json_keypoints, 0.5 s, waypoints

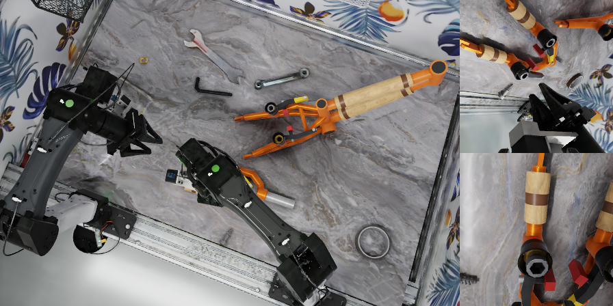R 171 26 124, 5 7 -100, 98 17 6, 29. L 197 190 230, 8 -69 -72, 66 -51 55, 39. Camera 15 -73 1181, 23 8 -97, 35 -94 0
{"right": {"points": [164.6, 17.4, 243.8, 146.8, 21.3, 122.7, 195.4, 29.8, 125.9]}, "left": {"points": [187.7, 272.1, 316.5, 217.0, 174.9, 246.1, 177.9, 204.7, 213.4]}}

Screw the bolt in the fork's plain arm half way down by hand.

{"right": {"points": [163.7, 20.1, 241.2, 166.5, 5.7, 119.7, 176.2, 52.7, 123.9]}, "left": {"points": [187.4, 272.2, 316.2, 217.1, 174.7, 246.1, 177.5, 204.8, 212.9]}}
